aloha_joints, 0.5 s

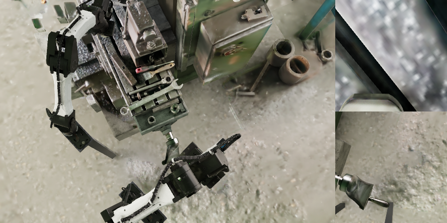R joints -13 78 98 -84 -7 -11, 275 -276 305, 46 1 -89, 0 -100 -2, 94. L joints 28 130 102 -49 -1 -5, 428 465 24, 19 12 -98, 55 -83 1, 25. Camera 122 -257 1290, 18 18 -97, 71 -70 0
[0.494, 2.273, 1.780, -0.856, -0.014, -0.086, 0.26, -0.235, 1.354, 1.707, -1.466, -0.118, -0.200, 1.00]

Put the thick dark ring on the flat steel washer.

[0.498, 2.029, 1.646, -0.876, -0.026, -0.095, 0.25, -0.235, 1.354, 1.707, -1.466, -0.118, -0.200, 1.00]
